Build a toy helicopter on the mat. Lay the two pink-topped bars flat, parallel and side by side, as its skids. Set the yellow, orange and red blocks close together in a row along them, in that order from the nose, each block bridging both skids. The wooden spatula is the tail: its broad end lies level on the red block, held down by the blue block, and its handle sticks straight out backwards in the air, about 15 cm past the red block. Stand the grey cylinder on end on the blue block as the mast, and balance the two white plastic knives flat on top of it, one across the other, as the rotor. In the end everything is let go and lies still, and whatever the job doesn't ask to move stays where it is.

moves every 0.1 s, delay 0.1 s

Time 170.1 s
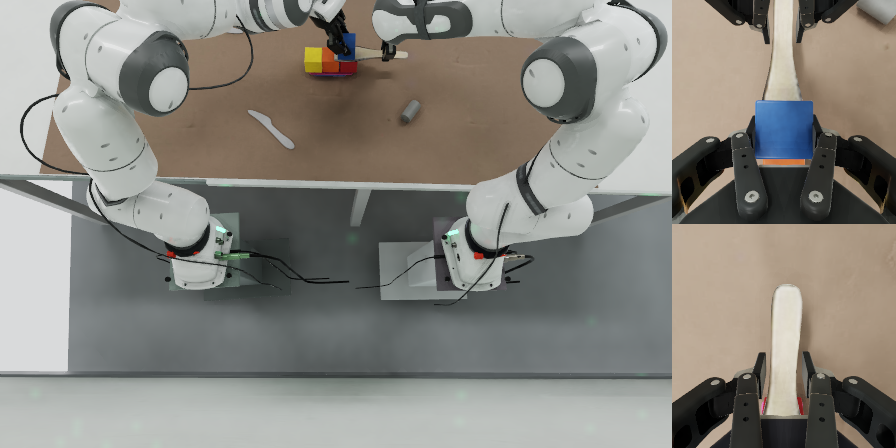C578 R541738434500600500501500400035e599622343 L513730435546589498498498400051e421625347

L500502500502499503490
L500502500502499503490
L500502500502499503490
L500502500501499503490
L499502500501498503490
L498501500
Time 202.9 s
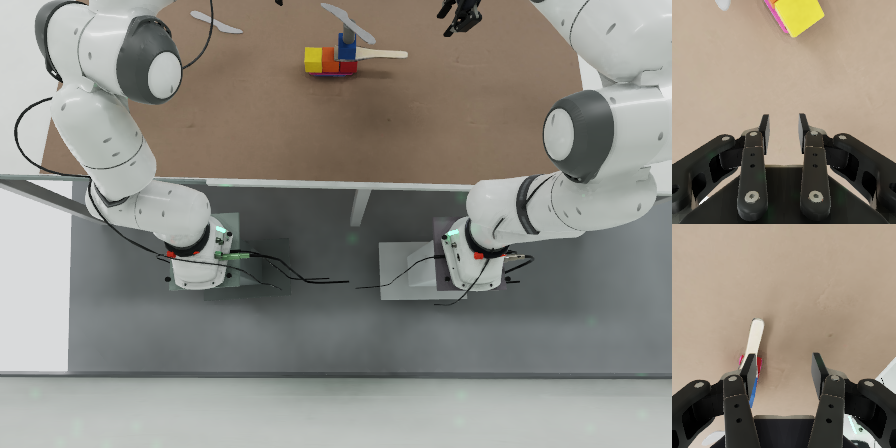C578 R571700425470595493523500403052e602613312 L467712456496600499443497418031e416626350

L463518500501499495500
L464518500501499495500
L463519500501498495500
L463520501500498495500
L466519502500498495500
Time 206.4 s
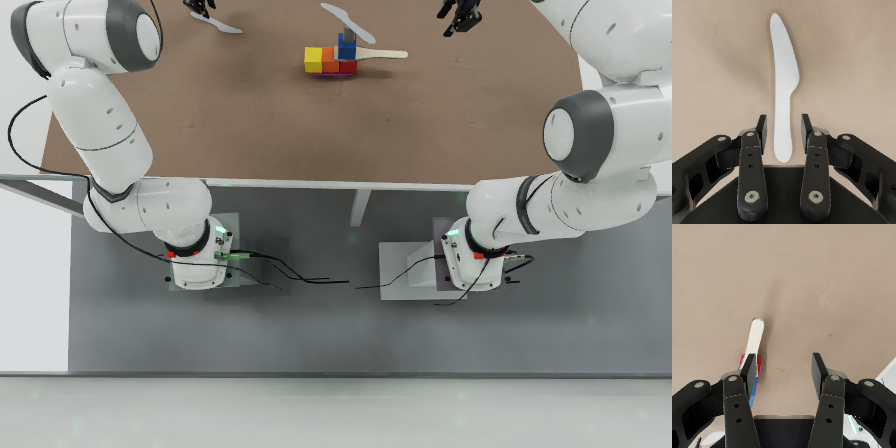C578 R571700425470595493522500403052e602613312 L408744475499600500456499410036e401634363

L503500497
L502500497
L501500497
L500500497
L500500498
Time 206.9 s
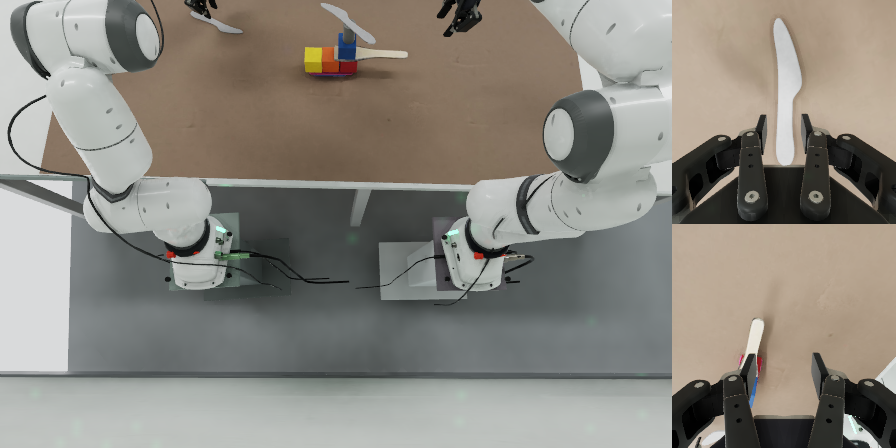C578 R571700425470595493522500403052e602613312 L409744475500600500456500410036e401634363

L499499498
L499498498
L499498499
L499498499
L499505498
L499513498
L499512498
L499514499
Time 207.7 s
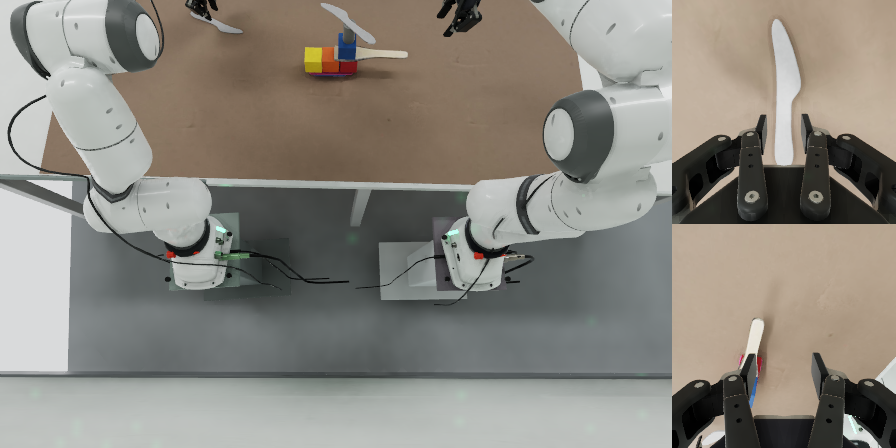C578 R571700425470595493522500403052e602613312 L410746474500600500456500410036e401634363

L499515501
L499513502
L498513503
L498513504
L498512505
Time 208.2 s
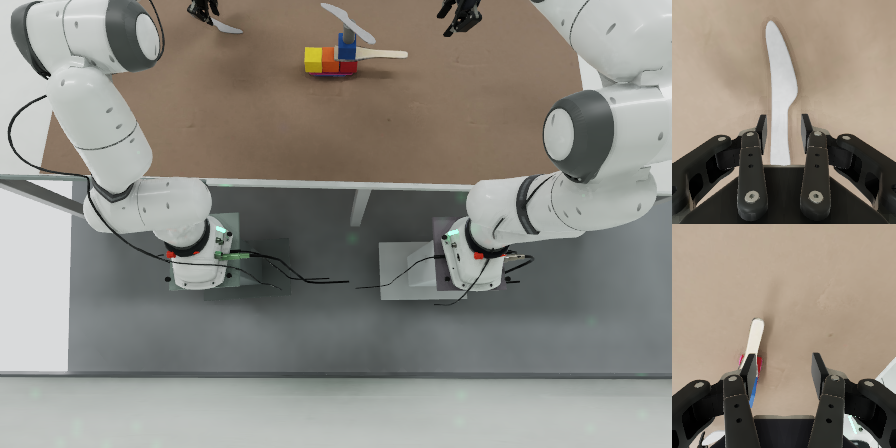C578 R571700425470595493522500403052e602613312 L410749473501600500456501410036e401634364

L498512505
L498511505
L498510504
L498509504
L498508504
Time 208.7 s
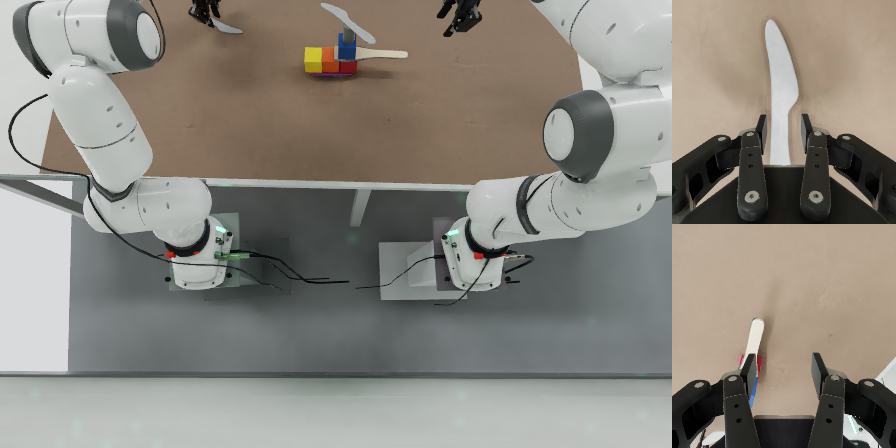C578 R571700425470595493522500403052e602613312 L410752473501600500456501410036e401635364

L498508504
L498508504
L498508504
L498509505
L498509505
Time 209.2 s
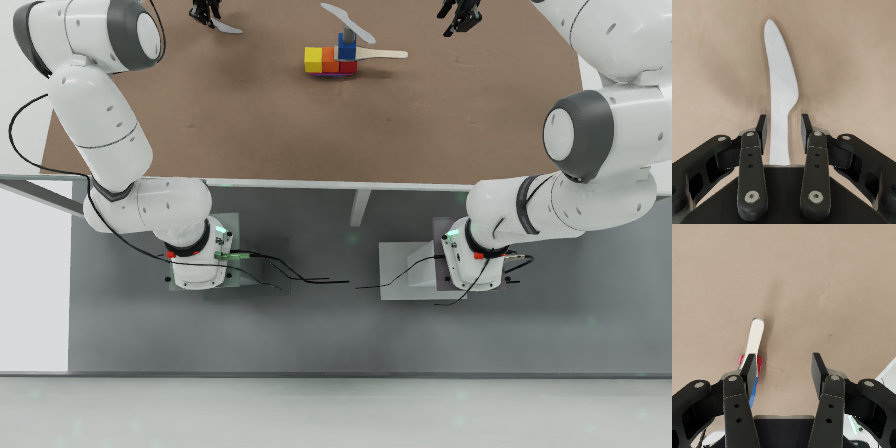C578 R571700425470595493522500403052e602613312 L410752473501600500456501410036e401635365

L498509505
L498508505
L497508505
L497507504
L497507504
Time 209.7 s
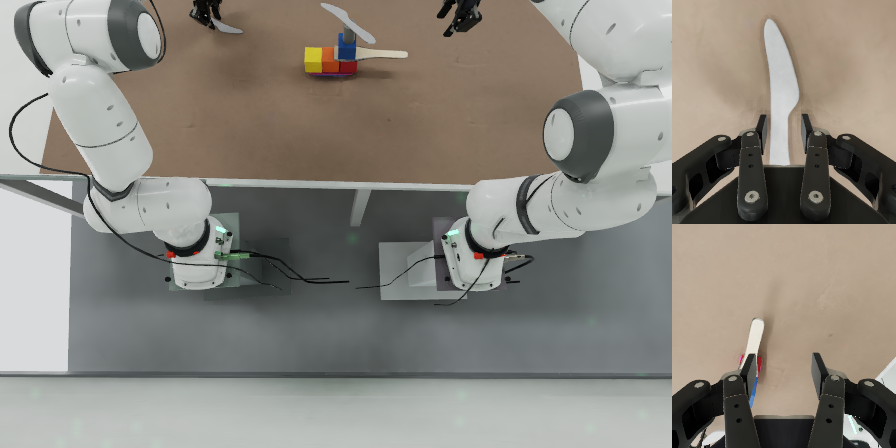C578 R571700425470595493522500403052e602613312 L410754473501600500456501410036e401636365

L498506504
L498506505
L498505504
L499504504
L499501504
L499501504
L499501504
L499501503
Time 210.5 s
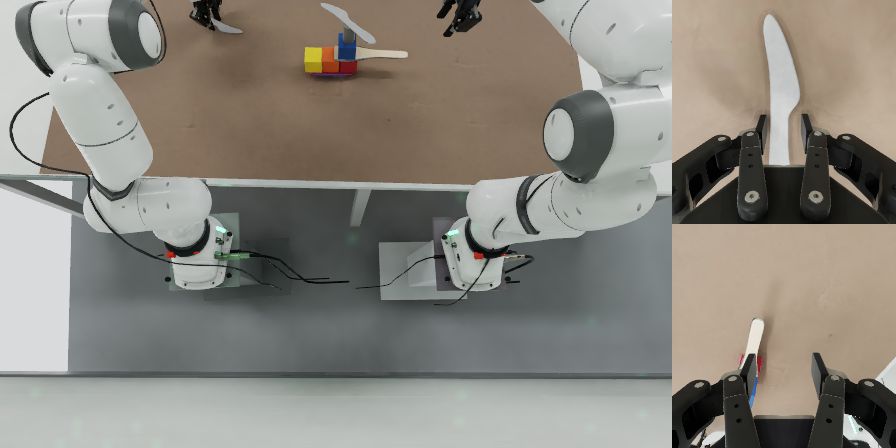C578 R571700425470595493522500403052e602613312 L409755473501600500456501410036e401637366

L500501502
hold
hold
hold
hold
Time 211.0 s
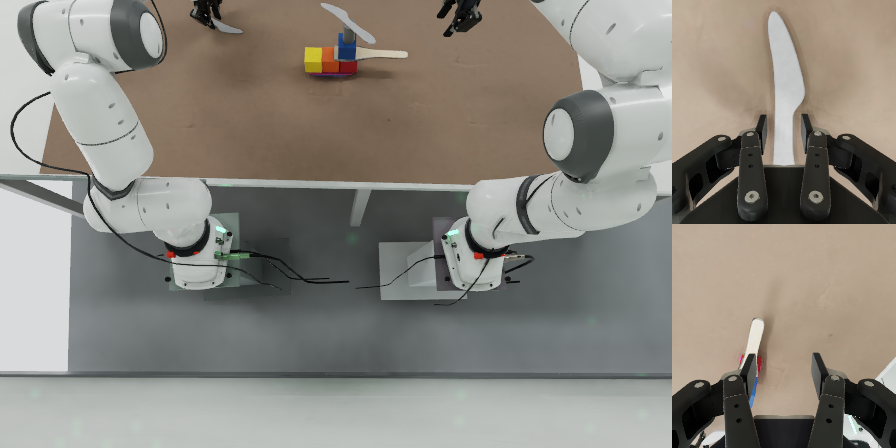C578 R571700425470595493522500403052e602613312 L409755474500600501456501410036e401637366

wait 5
L499500499
L500498499
L500498499499500500464
L500498499499500500464
L500498499500500500466
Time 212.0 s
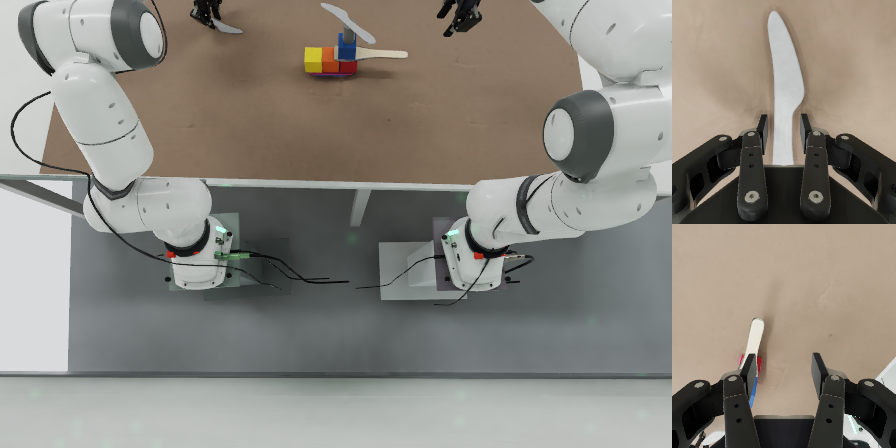C578 R571700425470595493522500403052e602613312 L409755474500600500456500410028e401637366

L501496498500500500480
L501496498500500500480
L501496498500500500480
L501496498
L501496498
L501496498
L501496498
L501487498
L501478498
L505466497501496500490
L510456495501492500490
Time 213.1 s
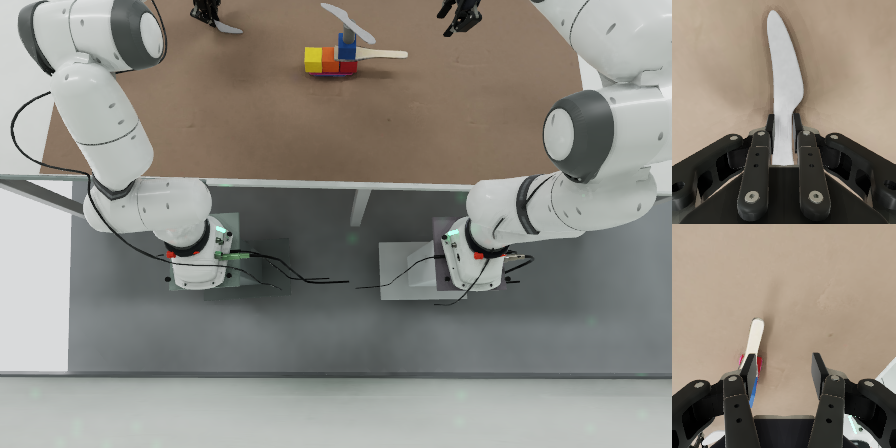C578 R571700425470595493522500403052e602613312 L409753474500600499457499410020e401637366

L518452490501486500490
L525452485501481499490
L529455483501478499490
L531458480501477498490
L531461478501476498490
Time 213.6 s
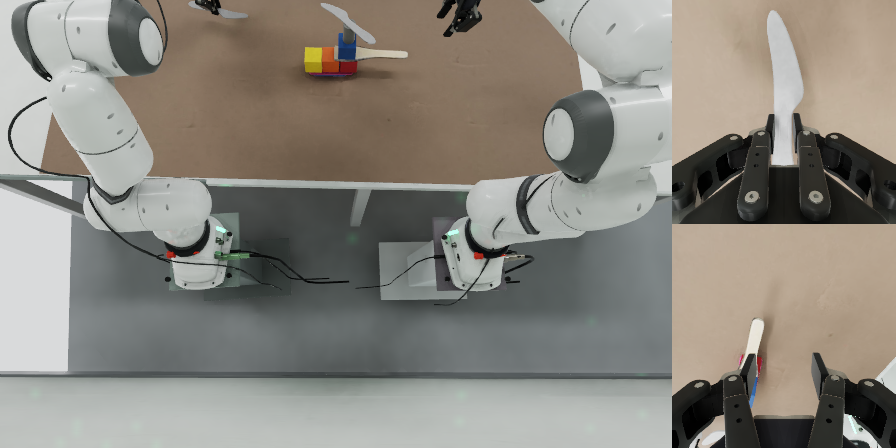C578 R571700425470595493523500403052e602613312 L416738472498600499476498403020e404631360

L530462476501476497490
L530462475501475497490
L530462475501475496490
L531462475501475496490
L531462475501475496490
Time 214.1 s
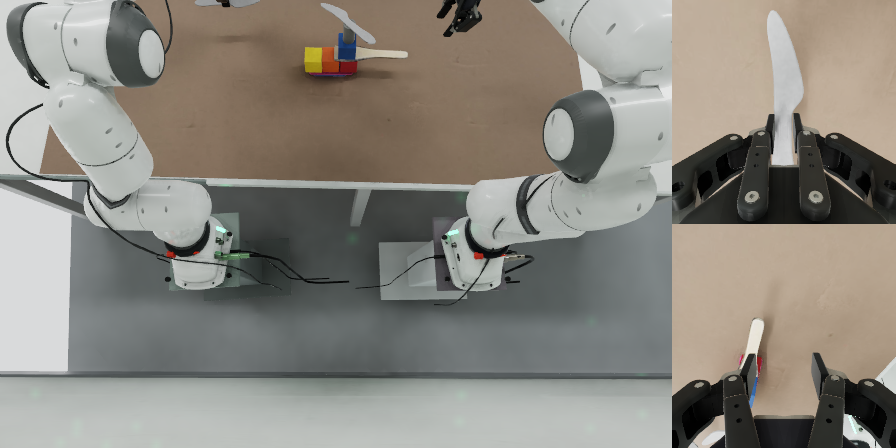C578 R571700425470595493523500403052e602613312 L427725466497600499508499400020e408626353

L531462475501476497490
L531462476501476497490
L531462476501476496490
L532462477501476496490
L532462478501476496490
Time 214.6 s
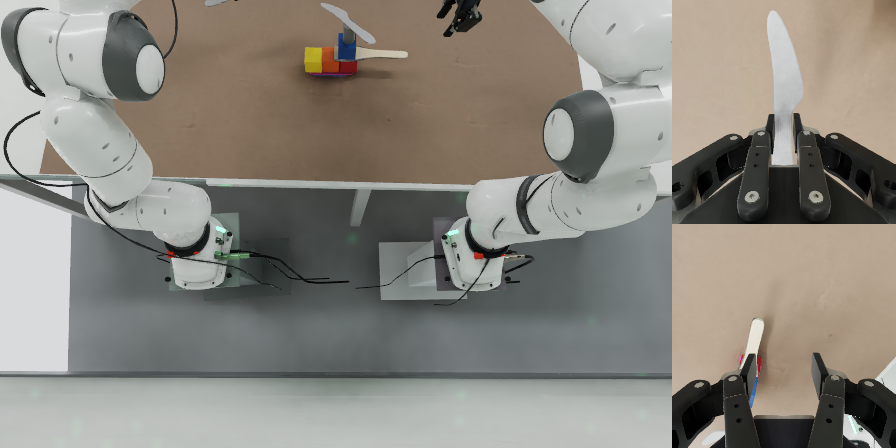C578 R571700425470595493523500403052e602613312 L438712460496600499540501408020e410622346

L533461479501476496490
L532463481501477495490
L531466483501479495490
L526471485500483495490
L523476487500486495490
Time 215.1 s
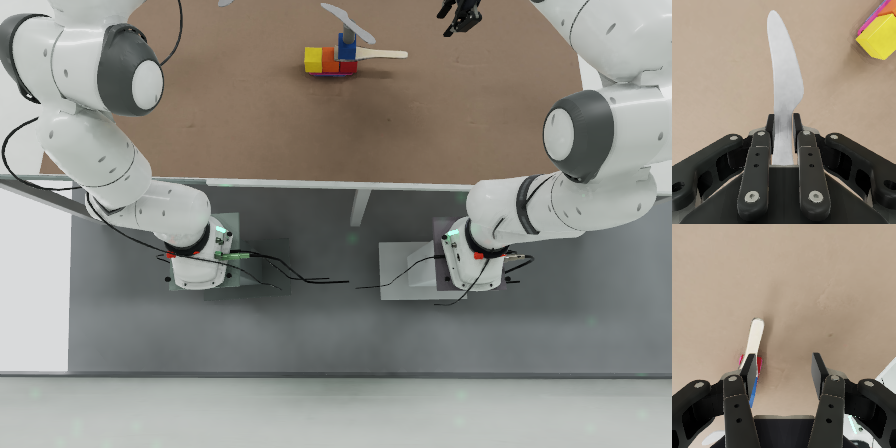C578 R571700425470595493523500403052e602613312 L448700453496600500565503424020e412620340

L517483490500492495490
L512489493500496495490
L509493494499498496490
L508494495499499496490
L508494495500500496490
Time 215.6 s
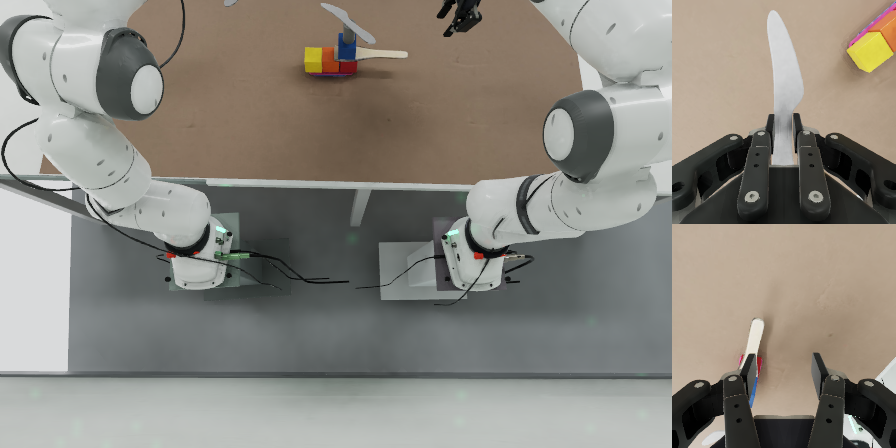C578 R571700425470595493523500403052e602613312 L451696452496600500572503431020e412619338

L506494496500500496490
L504496497
L501498498
hold
L498501499
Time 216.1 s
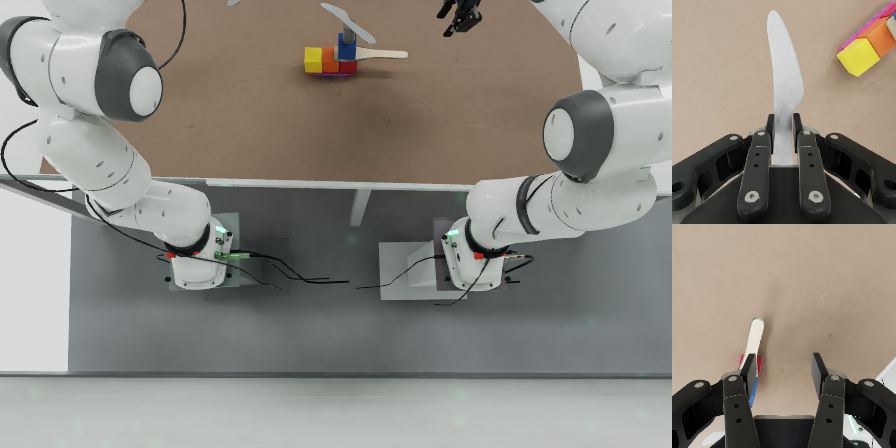C578 R571700425470595493523500403052e602613312 L453694451500600500573500432020e412619338

L498502499
L498502499
L498502499
L499502499
hold
hold
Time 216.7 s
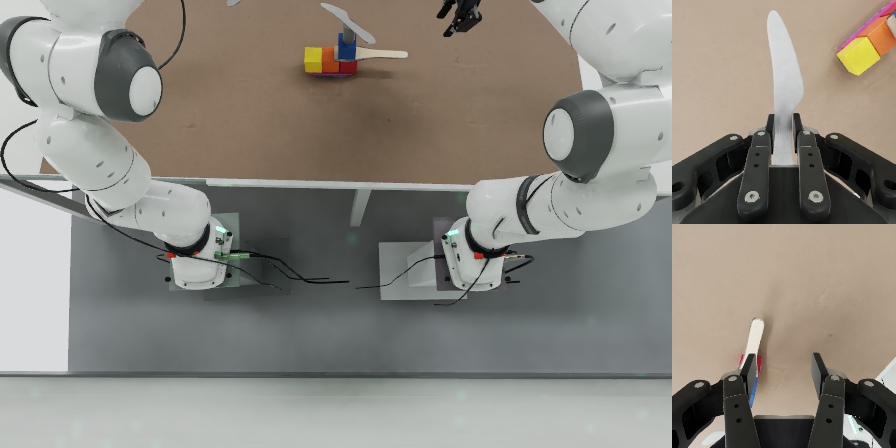C578 R571700425470595493523500403052e602613312 L452695451500600500573500432020e412619338

hold
hold
hold
L510500498
L520501496
L533502493
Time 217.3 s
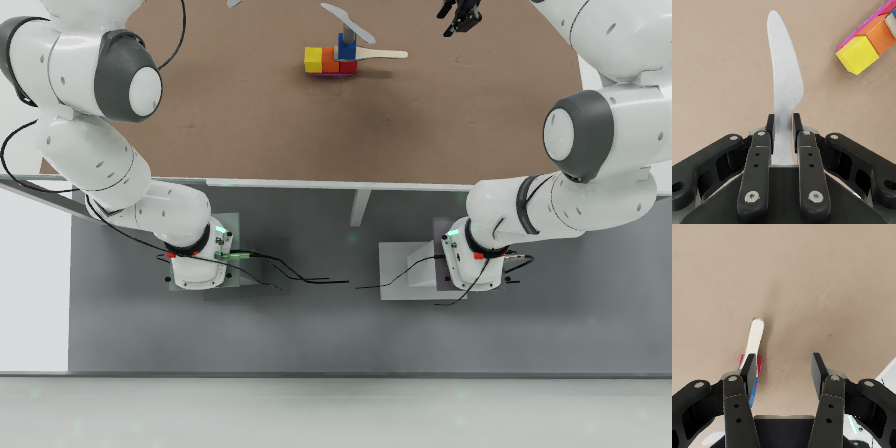C578 R571700425470595493523500403052e602613312 L453695450500600499572499431020e412619337

L542503491
L541503493
L544504494501497501490
L544505496501497501490
L544506498501496501490
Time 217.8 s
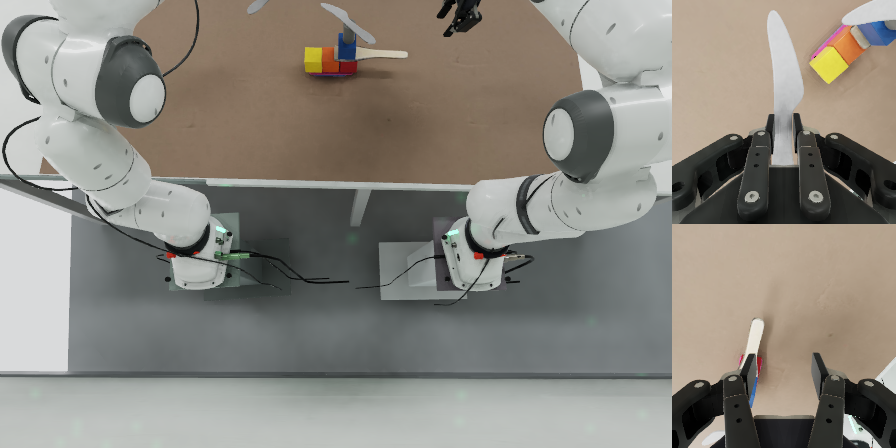C578 R571700425470595493523500403052e602613312 L467695444501600499570499429020e414619337

L546507500501496501490
L548508502501496502490
L547507505501497502490
L549507507501497502490
L549506508502497503490
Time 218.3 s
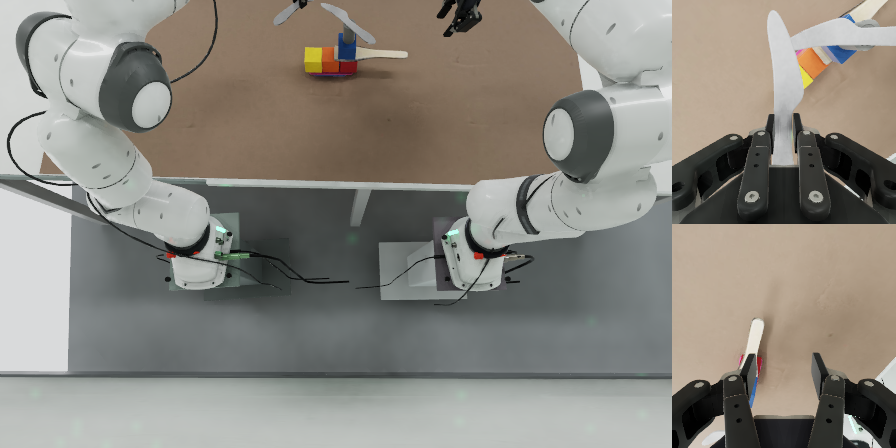C578 R571700425470595493523500403052e602613312 L483695438502600498571497429020e417620337

L547506508502497503490
L548506508502497503490
L549506507501496503490
L544506508501496504490
L539509508501496504490
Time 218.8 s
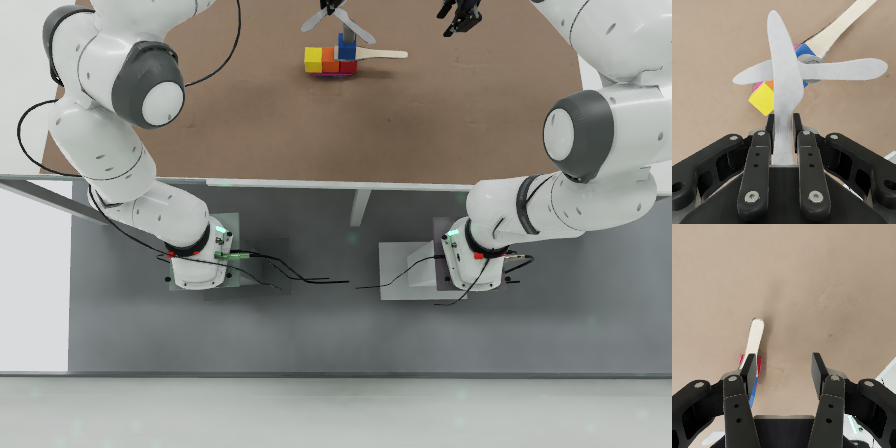C578 R571700425470595493523500403052e602613312 L500696434503600499571497429020e422622341

L534510509501497504490
L525509510501497504490
L518511511501496504490
L514513512502496504490
L510515512502496504490
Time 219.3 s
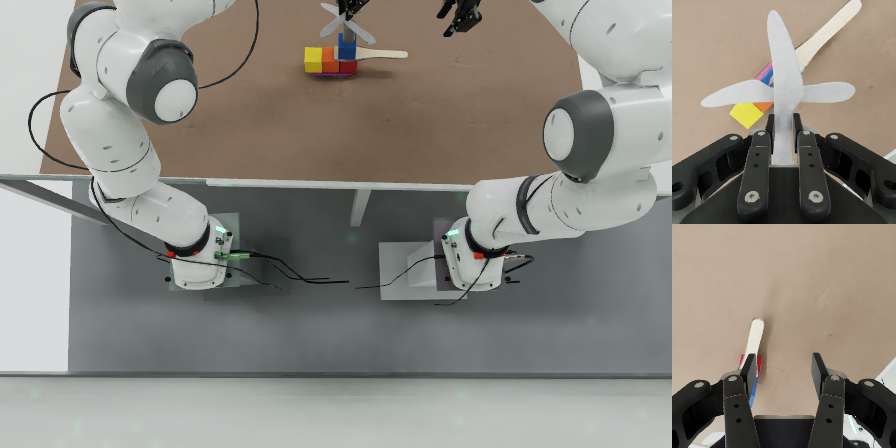C578 R571700425470595493523500403052e602613312 L510699432503600498571496429020e426625345

L508516512502497504490
L508513513502497503490
L507513514503497503490
L507512514503496503490
L507512513503496503490
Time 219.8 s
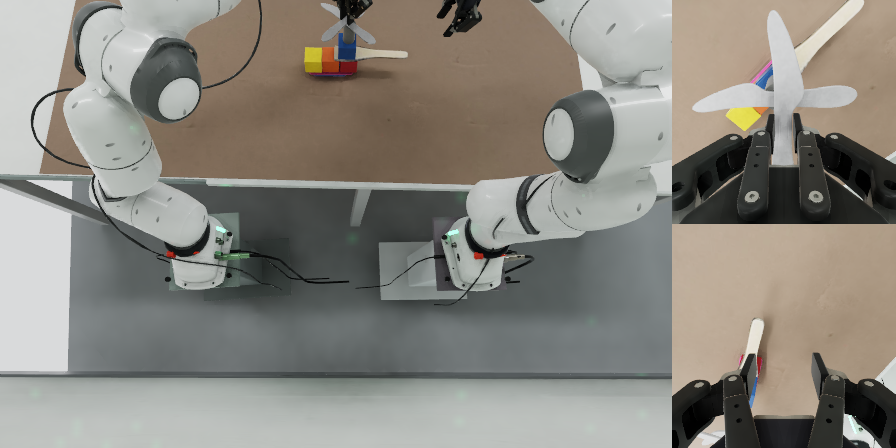C578 R571700425470595493523500403052e602613312 L511702432502600497571496429020e427626346

L506512513503497503490
L506512513503497503490
L506513512504497503490
L506513512504497503490
L505513511504497503490
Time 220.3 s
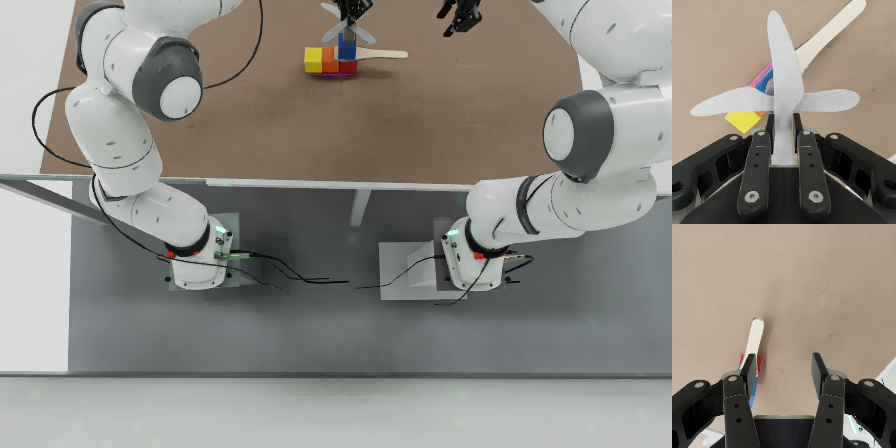C578 R571700425470595493523500403052e602613312 L511703432502600497571496430020e427627347

L504512511503497503490
L504510511503497503490
L504509511503497503490
L504509511503497503490
L504508511503497503490
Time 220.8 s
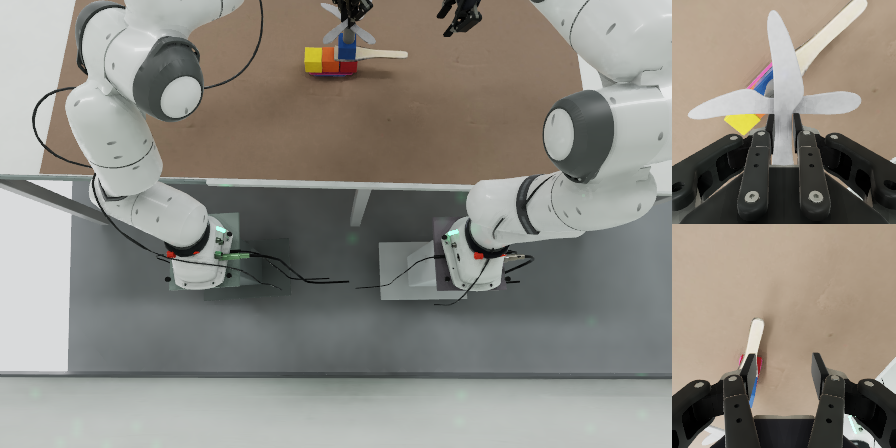C578 R571700425470595493523500403052e602613312 L511705433502600497571497430020e428627347

L505507509503497502490
L505504507
L503501506
L501498505
L500497503
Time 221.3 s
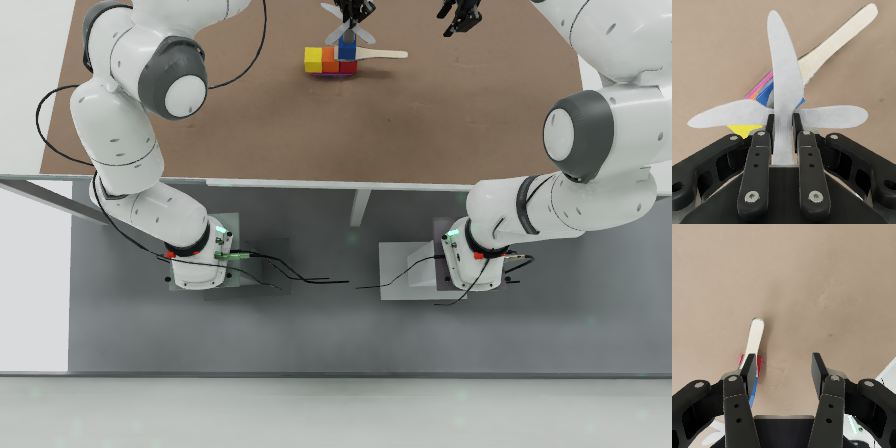C578 R571700425470595493523500403052e602613312 L513707434500600500573500431020e429628348

L499498501
hold
L499500498
L499500498
L498500498
L498500498
L498500498
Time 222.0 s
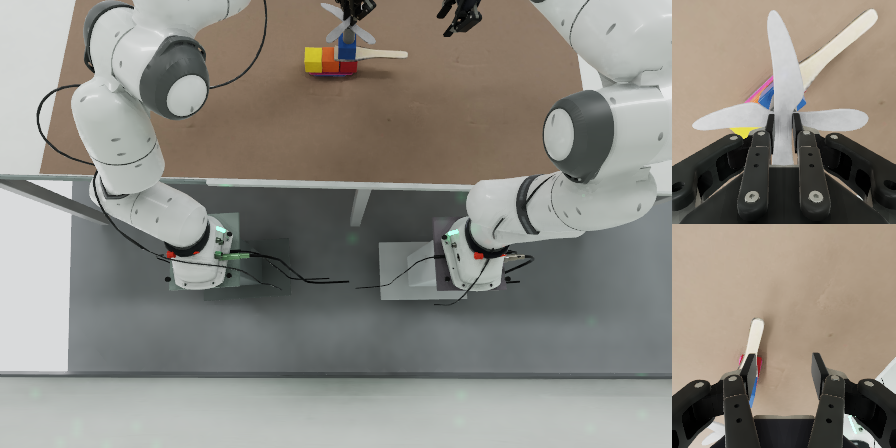C578 R571700425470595493523500403052e602613312 L513707435500600501573500432020e429629349

hold
hold
hold
L500500499500500500514
L500500499500500500511
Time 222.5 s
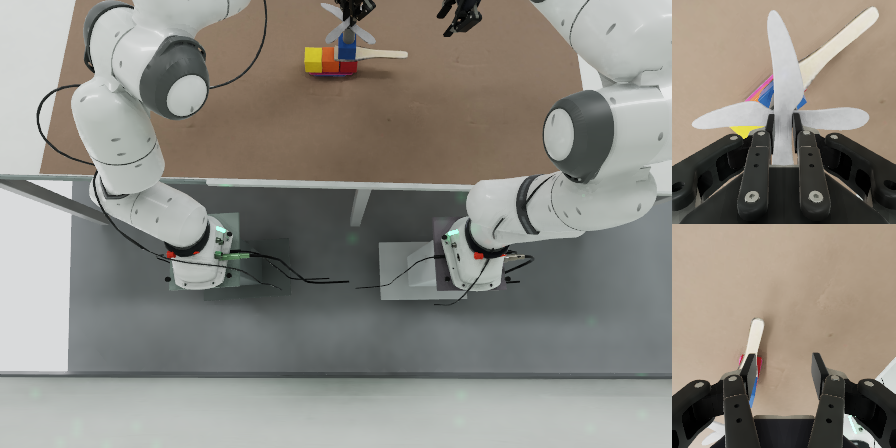C578 R571700425470595493523500403052e602613312 L513707435500600500573500432020e429629349

L500500499500500500511
hold
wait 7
L499490500
L499480500
L486473498
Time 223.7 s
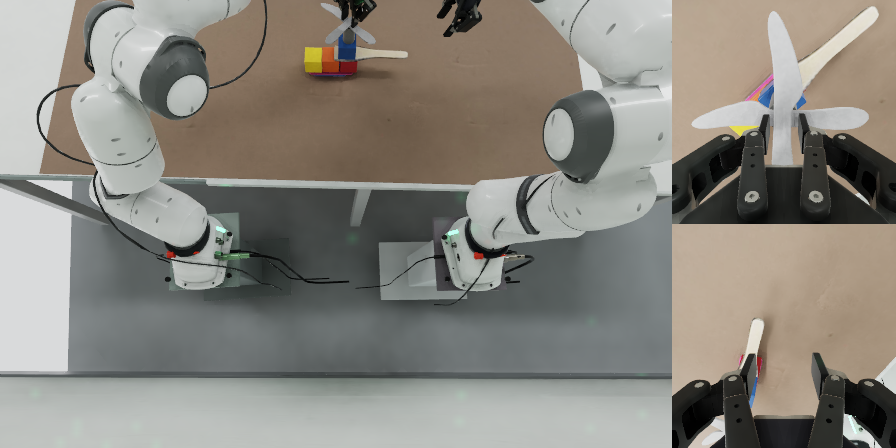C578 R571700425470595493522500403052e602613312 L513706435500600500573500432031e429628348

L474468497
L461474494
L452481492
L451489489498502498500
L450494485498503498500
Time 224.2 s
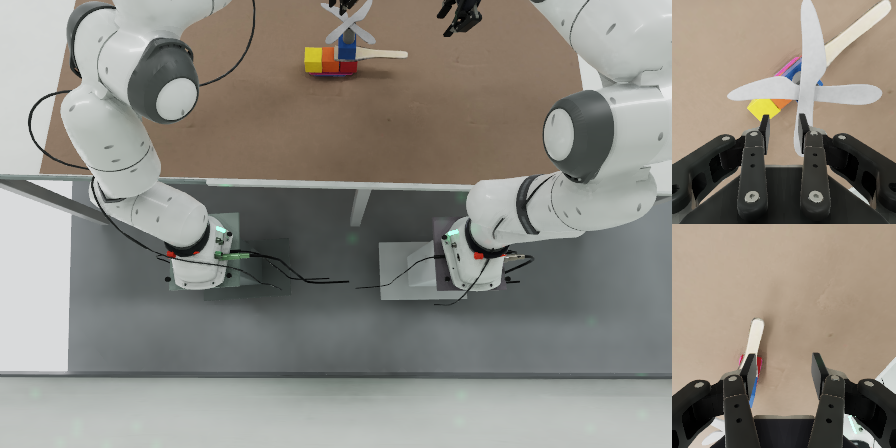C578 R571700425470595493522500403052e602613312 L503697436498600502574503433031e425625344

L450496484498503497500
L454496484499503497500
L454496485499502496500
L454495485500502496500
L457496486500503496500
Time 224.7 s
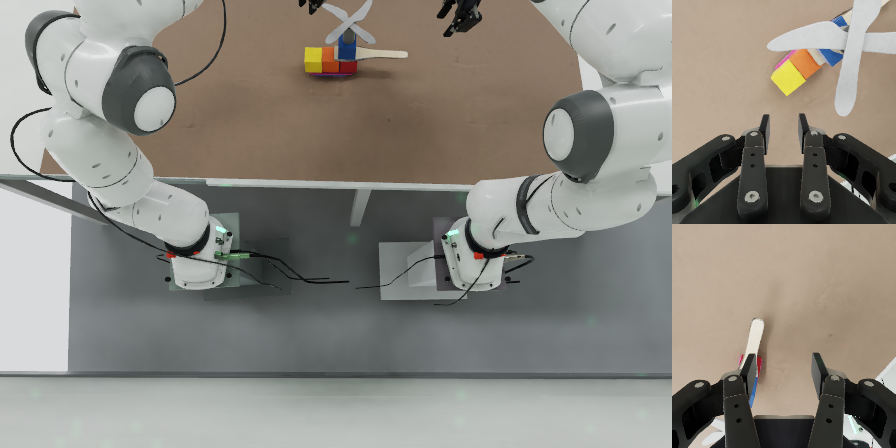C578 R571700425470595493522500403052e602613312 L485695434496600500574502433031e418619336

L456496486501503496500
L456496487501503496500
L458496487501502495500
L457496487501502495500
L456496487501503495500
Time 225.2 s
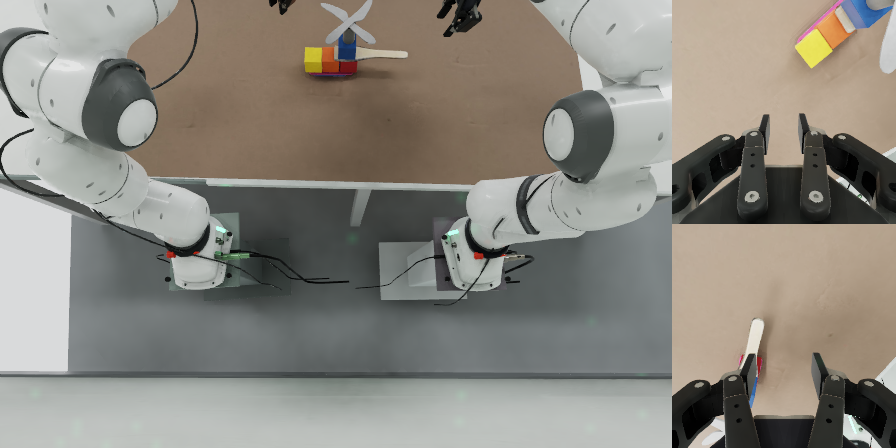C578 R571700425470595493522500403052e602613312 L467693432496600499574502433031e413616327

L459496488501503496500
L459496488501503496500
L459496487501503495500
L461496487501503495500
L463496488501502495500
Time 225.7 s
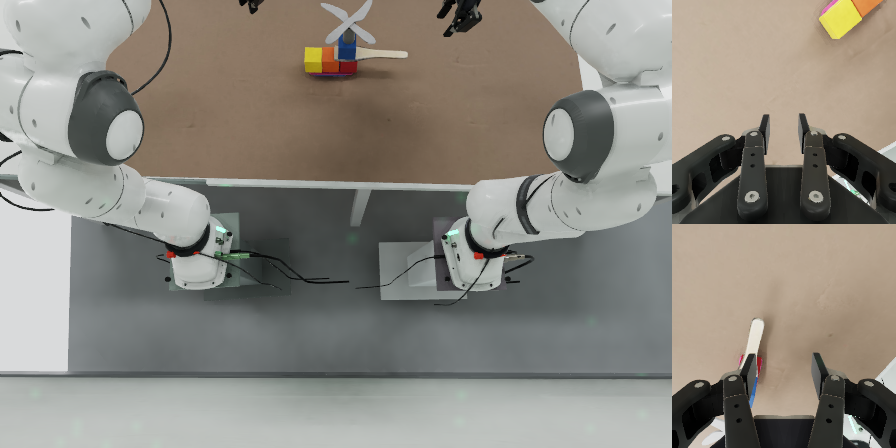C578 R571700425470595493522500403052e602613312 L450691431496600499574502433031e409614319

L469496488501502496500
L476497489501503496500
L482498490501503496500
L488499491501503496500
L490500491501503496500
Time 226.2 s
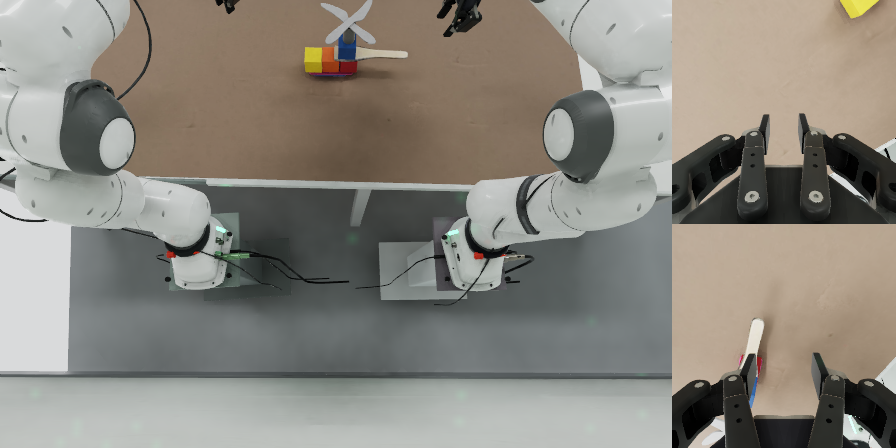C578 R571700425470595493522500403052e602613312 L438689429496600500574502433031e407613314

L492500492500503496500
L492499492501503496500
L492499493501503496500
L492499493501503496500
L492499492501503496500
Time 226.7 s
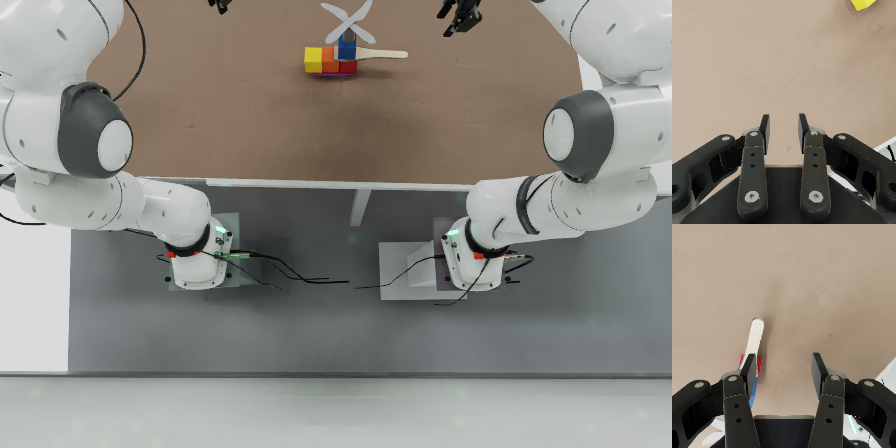C578 R571700425470595493522500403052e602613312 L433689429496600499574502433031e406613313

L495499493501503496500
L498499493501503496500
L500499494501503496500
L502500494501503496500
L502500494500502496500
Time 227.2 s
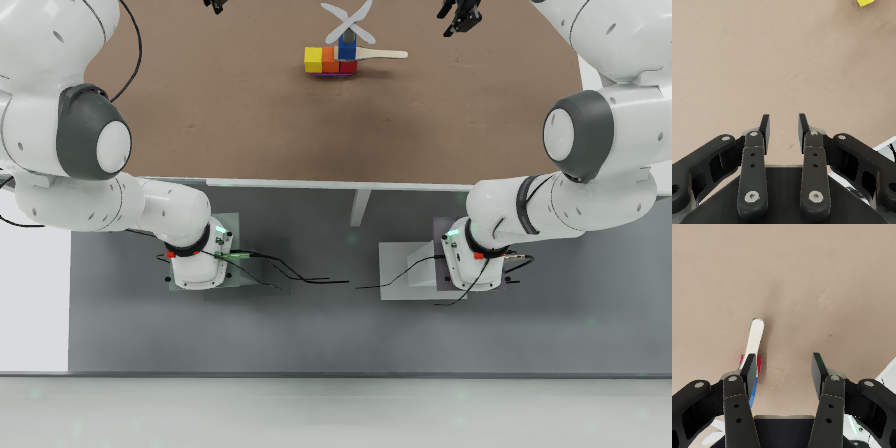C578 R571700425470595493522500403052e602613312 L431689429497600500574502433031e406613312

L502500494500502496500
L501499495501502497500
L501499496
L501500498
L502500500
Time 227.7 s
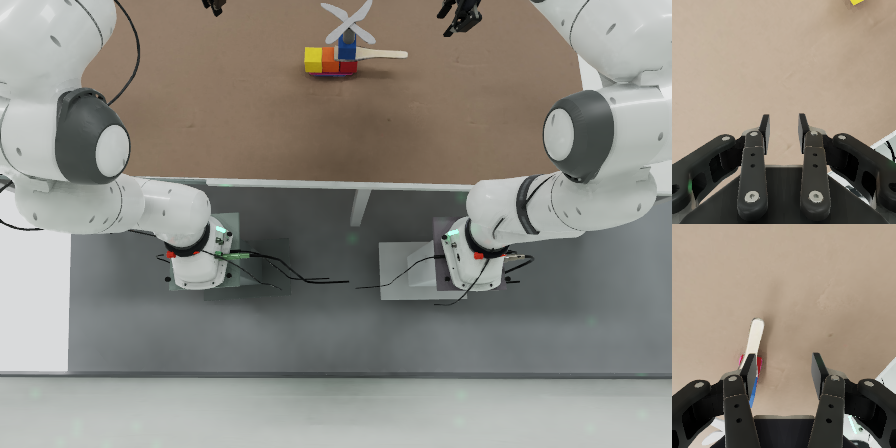C578 R571700425470595493522500403052e602613312 L431689427500600499573500432031e405613310

L502501502
L501501503
L501501503
L500501502
L500501502
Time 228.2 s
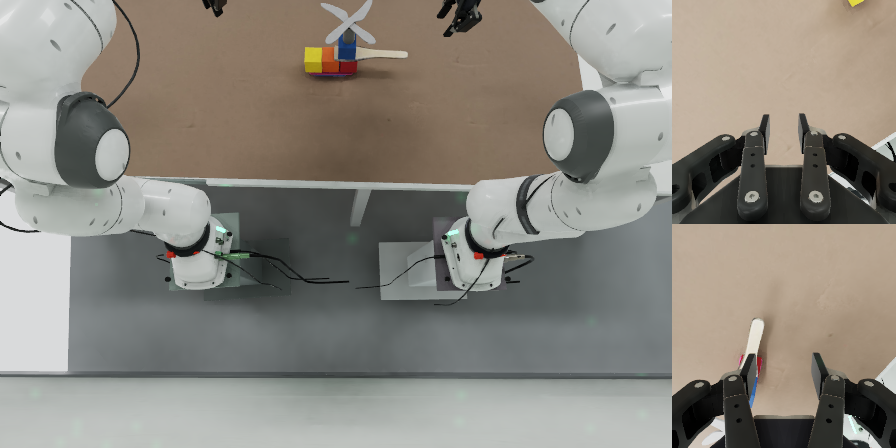C578 R571700425470595493523500403052e602613312 L432689427500600500573500431031e405613309

L500501502
L500501502
L501501502
L501501502
L501501502
L501501502
L501501502
L500501502
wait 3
L500498501
L500498501
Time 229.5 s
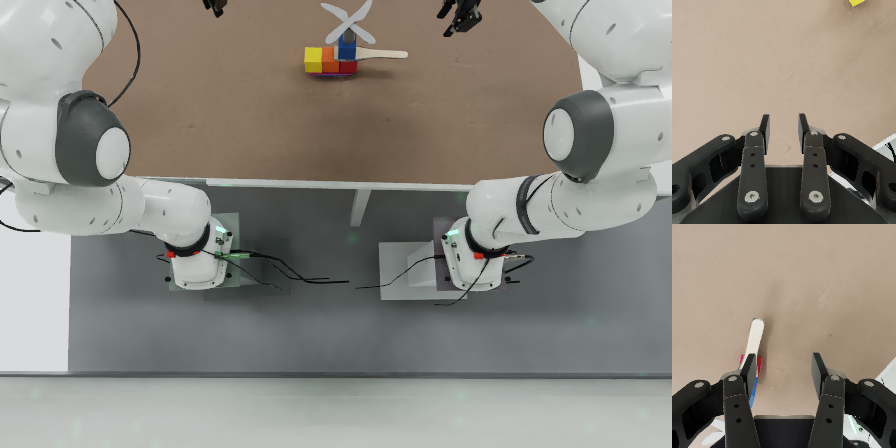C578 R571700425470595493523500403052e602613312 L432689427500600500573500431031e405613309

done
